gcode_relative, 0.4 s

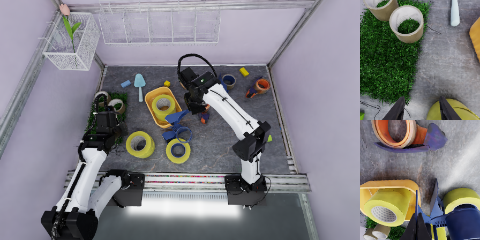R 330 -32 177, 9 13 -99, -92 -37 -13, 3. L 256 325 127, 54 15 -83, 25 -97 -2, 46. Camera 0 0 851, 38 3 -93, 2 -100 -3

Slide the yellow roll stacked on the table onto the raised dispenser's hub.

T1 G91 G1 X0.0 Y0.0 Z0.0 A0.0 B0.0 C0.0 S0.0
T2 G91 G1 X-35.1 Y-19.1 Z9.1 A-1.6 B4.5 C-3.0 S45.8
